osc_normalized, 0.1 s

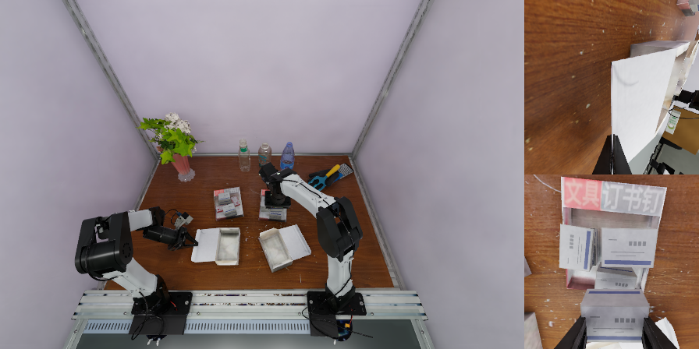R 351 -108 109, 19 0 -98, -1 -100 0, 47. L 206 230 49, -2 -77 -64, 1 -64 77, 1. Camera -120 -47 889, 64 0 -77, 0 -100 0

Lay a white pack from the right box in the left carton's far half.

[-0.020, 0.036, 0.002, -0.010, -0.009, 0.111, 0.39, 0.000, 0.000, 0.000, 0.000, 0.000, 0.000, 1.00]
